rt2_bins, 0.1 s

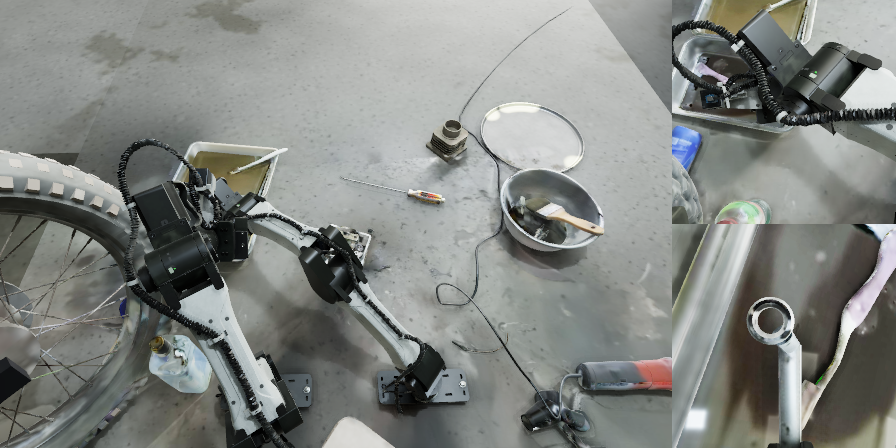R 392 321 60, 24 52 -82, 93 13 35, 9. L 203 232 371, 70 5 -71, 1 -100 -7, 94. Camera -190 20 968, 56 -1 -83, -3 -100 -1

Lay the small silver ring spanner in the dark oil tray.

0 128 127 127 128 128 128 255 128 128 128 128 128 128 0
